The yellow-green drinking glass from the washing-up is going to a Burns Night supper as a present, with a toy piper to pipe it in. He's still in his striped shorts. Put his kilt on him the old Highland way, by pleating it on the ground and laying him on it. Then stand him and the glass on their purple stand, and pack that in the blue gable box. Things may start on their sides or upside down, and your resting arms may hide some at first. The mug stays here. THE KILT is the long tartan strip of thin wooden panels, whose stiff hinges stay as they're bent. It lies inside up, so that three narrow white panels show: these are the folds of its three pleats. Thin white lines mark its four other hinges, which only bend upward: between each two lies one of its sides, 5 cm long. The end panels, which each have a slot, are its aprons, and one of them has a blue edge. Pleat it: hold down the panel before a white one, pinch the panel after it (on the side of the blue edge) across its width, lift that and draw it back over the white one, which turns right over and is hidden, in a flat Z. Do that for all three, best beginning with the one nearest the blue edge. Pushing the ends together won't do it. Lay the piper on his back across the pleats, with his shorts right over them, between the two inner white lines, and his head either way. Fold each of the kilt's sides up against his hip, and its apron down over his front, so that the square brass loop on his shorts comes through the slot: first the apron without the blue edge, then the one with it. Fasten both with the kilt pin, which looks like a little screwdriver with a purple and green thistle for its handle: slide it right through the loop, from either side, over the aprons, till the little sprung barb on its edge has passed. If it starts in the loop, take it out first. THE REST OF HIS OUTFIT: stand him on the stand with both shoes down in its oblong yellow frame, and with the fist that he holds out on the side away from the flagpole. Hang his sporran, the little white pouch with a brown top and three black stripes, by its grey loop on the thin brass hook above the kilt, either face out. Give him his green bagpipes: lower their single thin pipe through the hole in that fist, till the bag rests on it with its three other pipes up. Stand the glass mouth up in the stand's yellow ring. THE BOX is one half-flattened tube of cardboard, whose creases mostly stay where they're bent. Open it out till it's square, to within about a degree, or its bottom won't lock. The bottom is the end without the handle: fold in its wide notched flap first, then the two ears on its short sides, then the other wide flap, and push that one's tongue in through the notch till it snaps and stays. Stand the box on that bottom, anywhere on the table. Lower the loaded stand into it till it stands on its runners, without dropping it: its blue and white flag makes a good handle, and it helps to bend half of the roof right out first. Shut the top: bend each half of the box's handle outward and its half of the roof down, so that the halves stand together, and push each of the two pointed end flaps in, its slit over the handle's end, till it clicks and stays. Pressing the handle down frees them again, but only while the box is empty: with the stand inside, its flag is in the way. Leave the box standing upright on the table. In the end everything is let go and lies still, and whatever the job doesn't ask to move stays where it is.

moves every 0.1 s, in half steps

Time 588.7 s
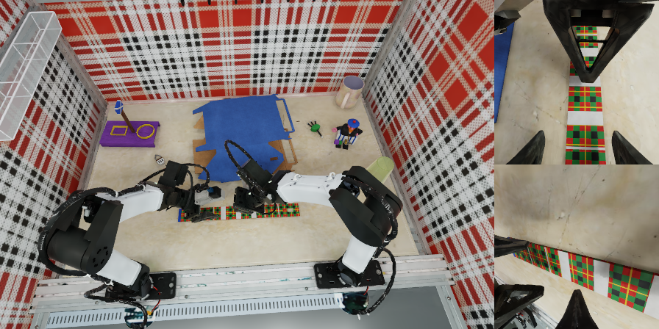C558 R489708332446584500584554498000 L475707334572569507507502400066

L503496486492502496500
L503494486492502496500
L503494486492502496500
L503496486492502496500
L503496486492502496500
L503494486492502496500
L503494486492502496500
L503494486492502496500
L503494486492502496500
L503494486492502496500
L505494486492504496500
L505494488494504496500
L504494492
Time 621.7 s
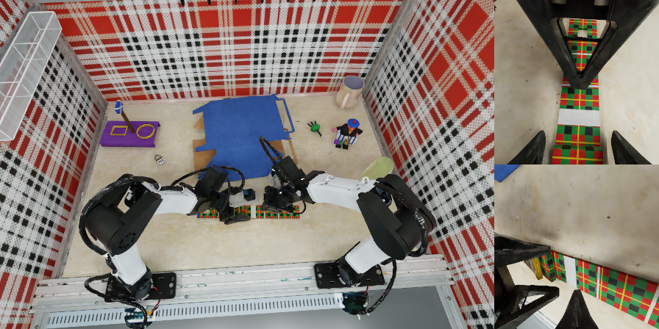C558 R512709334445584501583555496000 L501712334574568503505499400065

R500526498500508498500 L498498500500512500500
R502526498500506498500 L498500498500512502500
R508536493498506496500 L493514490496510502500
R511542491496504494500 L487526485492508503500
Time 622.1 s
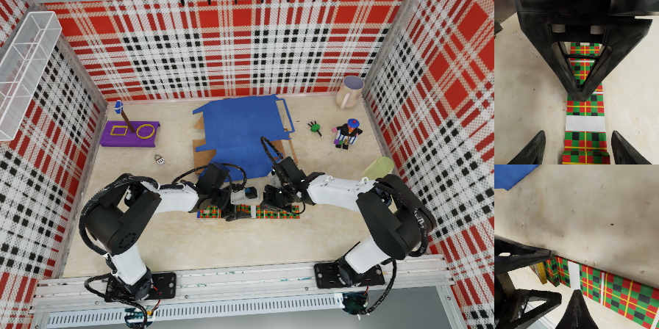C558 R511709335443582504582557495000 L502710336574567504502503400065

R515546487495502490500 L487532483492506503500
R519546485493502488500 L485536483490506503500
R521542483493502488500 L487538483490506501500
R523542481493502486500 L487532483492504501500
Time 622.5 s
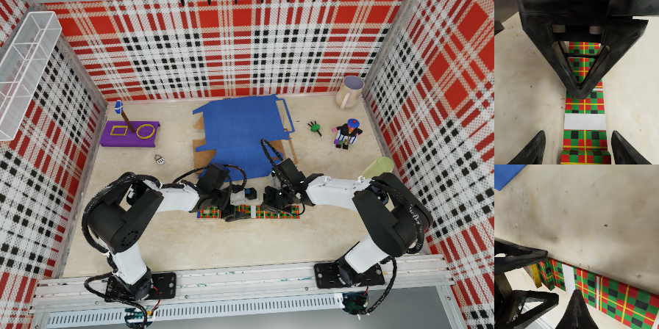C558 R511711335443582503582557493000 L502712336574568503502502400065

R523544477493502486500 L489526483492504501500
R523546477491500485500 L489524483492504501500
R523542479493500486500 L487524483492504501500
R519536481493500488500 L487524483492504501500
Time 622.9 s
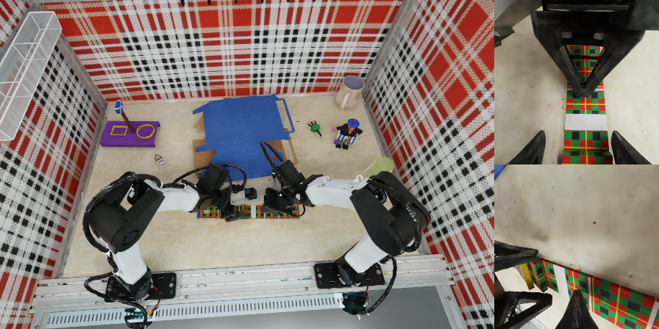C558 R512713334445584503583555492000 L502712336574567503502502400065

R517532483495500488500 L487524483492504501500
R517532483495500490500 L487524481492504501500
R517530483495500490500 L487524481492504501500
R517530483495500490500 L489522483492504501500
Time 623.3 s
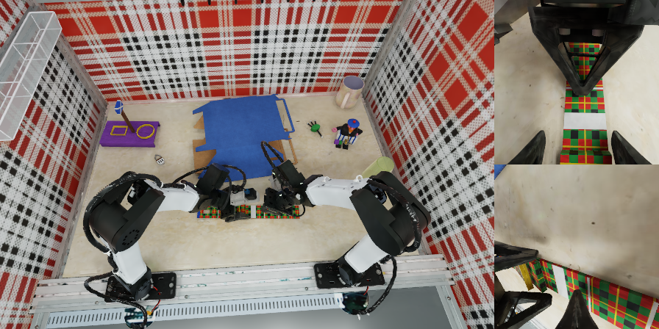C558 R512713334445584503583555492000 L502712335574567502501502400065

R517530483495500490500 L489520485494504502500
R517530483495500490500 L489520485494504502500
R517530483495500490500 L491520485494504502500
R517530483495500490500 L491520485494504502500
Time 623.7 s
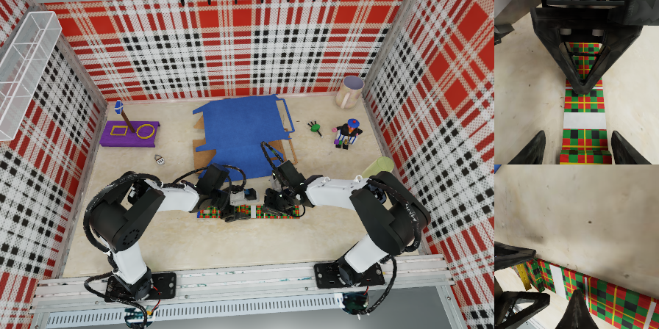C558 R513714334446584503584554492000 L502713335574567502501502400065

R513526485495500490500 L491520485492504501500
R511522487495500492500 L491518485494504502500
R511522487495500492500 L491518485494504502500
R511520487495500492500 L491518485494502502500
R511520487495498492500 L491518485494502502500
R511520487495498492500 L491518485494502502500
R511520487495500492500 L491518485492502501500
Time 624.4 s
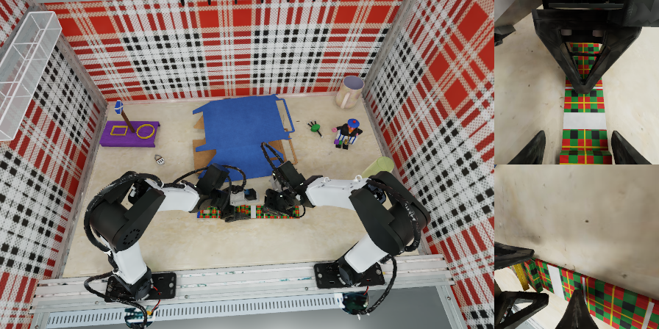C558 R513714334446584503584554492000 L502713335574567502501502400065

R511520487495500492500 L489518485492502501500
R511520487495498492500 L489518485492502501500
R511520487495500492500 L489518485492502501500
R511520487495500492500 L491518485492502501500
R511520487495500492500 L491518485492502501464
R511522487495500492500 L491516485494502502464
R511522487495498492500 L493514490496502502481
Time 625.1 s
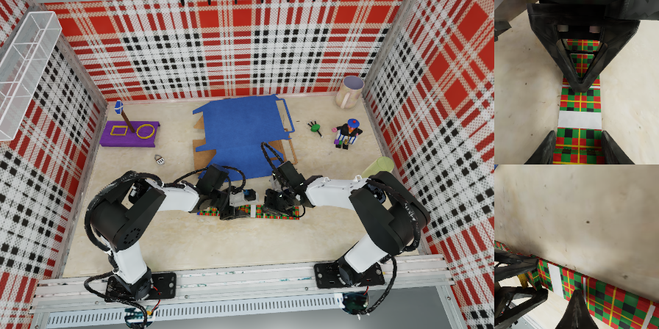C558 R513714334446584503584554492000 L502713335574567501500501400045

R511520487495500492500 L493514490496502502485
R511520485495500492500 L493514490496502502485
R511520487495500492500 L493514490496502502485
R511520485495500492500 L494500494
R511520487495500492500 L498486498
R511520487495500492500 L500474502
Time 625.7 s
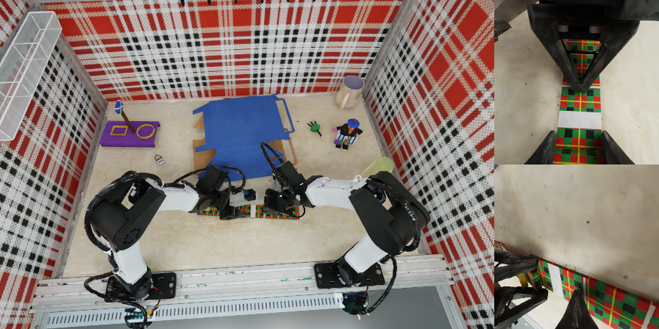C558 R513714334446584503584554492000 L502713335574567501500501400045

R511520487495500492500 L504460504
R513520487495500492500 L504462504
R513520485495500492500 L502468504
R513520485495500492500 L502476502
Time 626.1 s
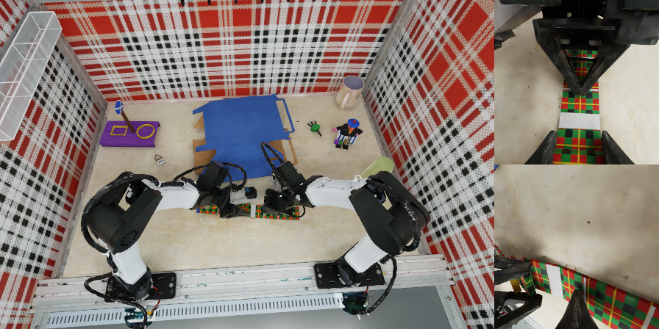C558 R513714334446584503584554492000 L502711335573568499499499400045

R513520485495500492500 L502480504
R513520485495500492500 L502480504
R513520485495500492500 L502480502
R513520485495500492500 L502480504
R513520485495500492500 L502480504
R513520485495500492500 L514468503
R513520485495500492500 L526454504
R513520485495500492500 L536442504
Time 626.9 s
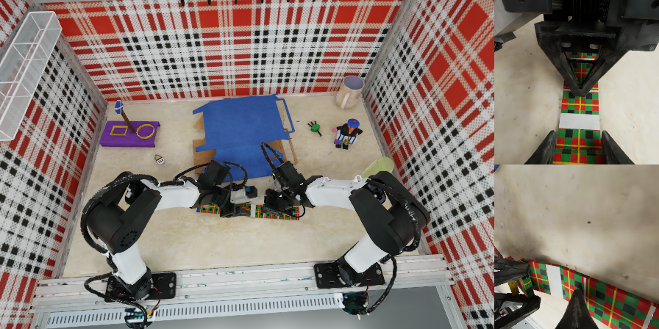C558 R513714334446584503584554492000 L502709335572569498499498400045

R513520485495500492500 L546432505
R513522485495500492500 L542442507
R513522485495500492500 L536456506502498494490
R513522485495500492500 L524474505
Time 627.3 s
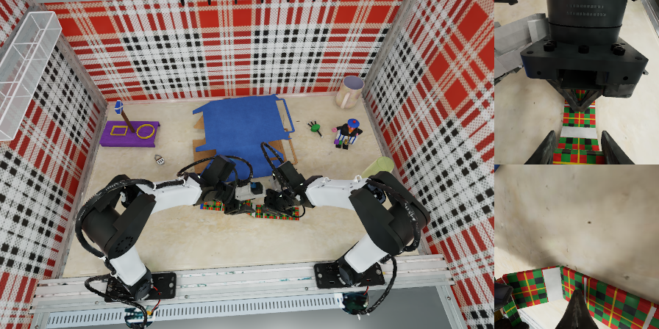C558 R512714334446584503584554492000 L506703335573569498498499400045

R513522485495498492500 L516484507
R513522485495498492500 L510492507
R513522485493500492500 L506498506
R513522485493500492500 L504502506
R513520485495500492500 L500508506
R513520485495498492500 L498514506
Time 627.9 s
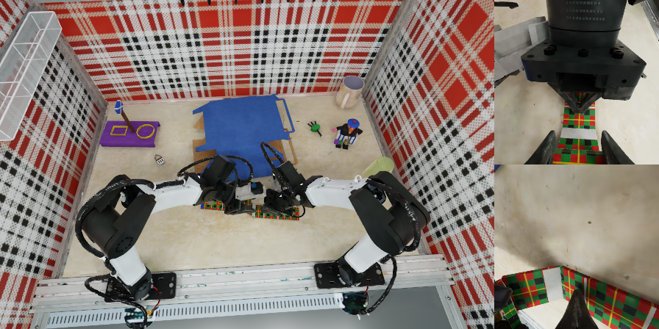C558 R512714334446584503584554492000 L506703335573568498498499400045

R513522485495500492500 L496518504
R513522485493500492500 L496520504
R513522485493500492500 L496520504
R513522485493500492500 L498518504
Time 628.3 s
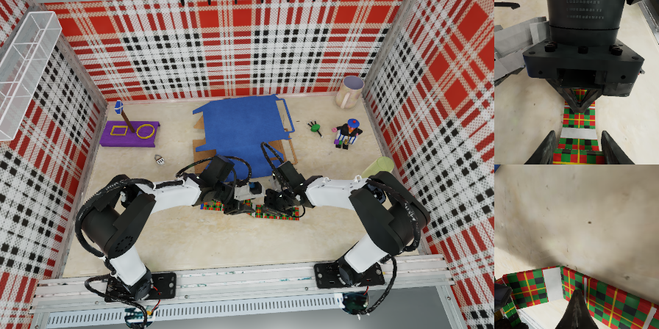C558 R512714334446584503583554492000 L506703335574567498498499400045

R513522485493500492500 L498518504
R513522485493500492500 L498518504
R513522485495500492500 L498518504
R513522485493500492500 L498518504
R513522485493500492500 L498518504
R513522485493500492500 L498518504
R513522485493500492500 L498518504
R513522485493498492500 L498518504
R513522485493500492500 L498518504
R513520485495500492500 L498518504
R513522485493500492500 L498518504
R513522485493500492500 L498518504
R513522485493500492500 L498518504
R513522485493500492500 L512524503500496500490
R513520485493500492500 L524530503500496496490
R513522485493500492500 L528544506500496494490
R513520485495500492500 L528562506500494494490
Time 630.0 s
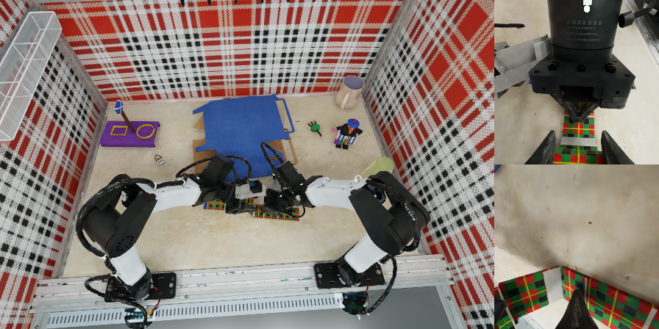C558 R512714334445584503583555492000 L510700335580560495495499400045

R513522485493500492500 L512584505502494500490
R515520485493500492500 L486612507499488512490
R515520485493500492500 L453630507499484524490
R515520485493500492500 L437642508498482534490
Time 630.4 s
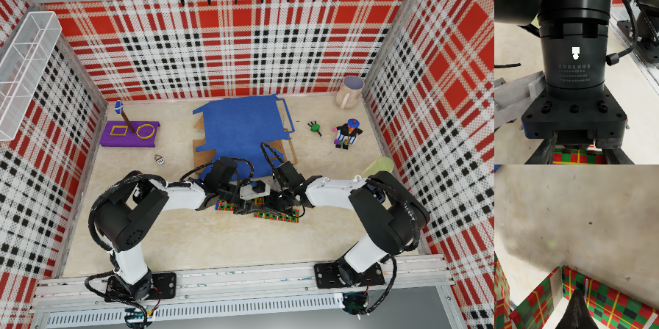C558 R512714334445584503583555492000 L516698334589545492490500400045

R515520485493500492500 L437642508500482540490
R515520485493498490500 L437642510499480546490
R515520485495498490500 L437642510499480550490
R515520485495498490500 L437644510497478550490
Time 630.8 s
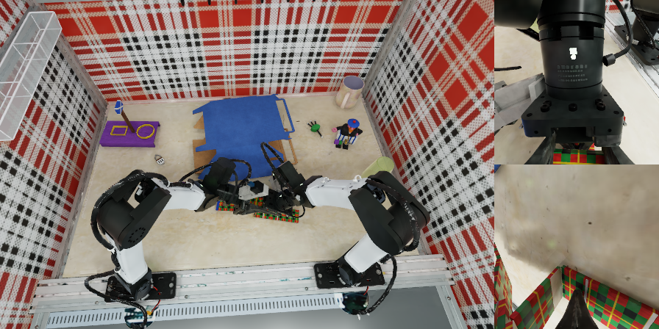C558 R512714334445584503583555492000 L516698334590543491489501401045

R515520485495498490500 L435644510497478552490
R515520485495498490500 L435644510497478552490
R515520485493498492500 L435644510497478552490
R515520485493498492500 L435644510497478552490
R515520485495498490500 L435644510497478552490
R515520485495498490500 L435644508497478552490
R515520485495498490500 L435644510497478552490
R515520485495498490500 L435644510497478552490
R515520485495498490500 L435644510497478552490
R515520485495498490500 L500500500500500500490
R515520485495498492500
R515520485495498490500 L498506502
R515520485495498490500 L498506504
R515520485495498490500 L498504502
R515520485495498490500 L500502500500500500490
R515520485495498490500 L500500500
R515520485495498490500
R515520485495498490500
R515520485495498492500
R515520485495498490500
R515520485495498490500
R515520485495498490500
R515520485493498490500
R515520485495498490500
R515520485495498490500
R515520485495498490500
R515520485495498490500
R515520485495498490500
R515520485495498490500
R515520485495498490500
R515520485495498490500 L494512502
R515520485495498492500 L488526501
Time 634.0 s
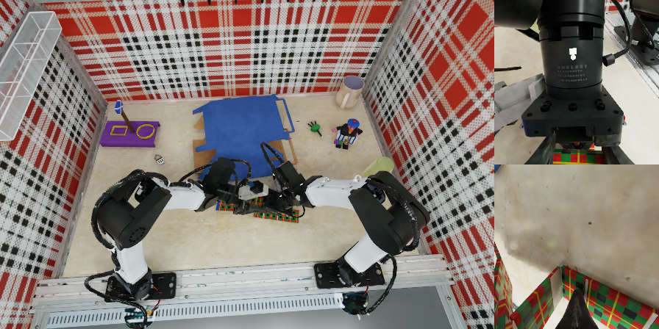C558 R512714334445584503583555492000 L516698334590542490489501401045

R515520485495498490500 L484538503
R515520485495498490500 L478550503
R515520485493498490500 L474564504
R515520483493498490500 L470576506501496508490
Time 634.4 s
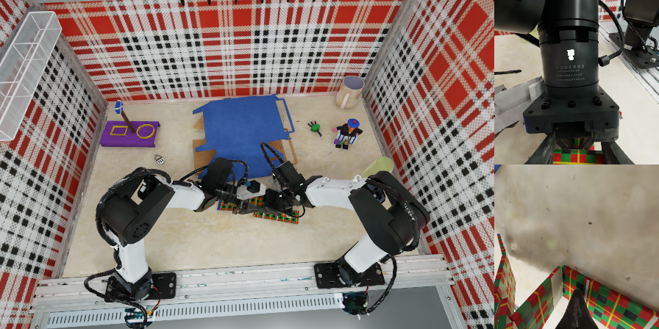C558 R512714334445584503583555492000 L516698334593535487485501401045

R515520485495498490500 L464588506501494514490
R515520485495498490500 L460602506501492518490
R515522485493498490500 L453616507501488522490
R515522485495498490500 L449628511500486526490
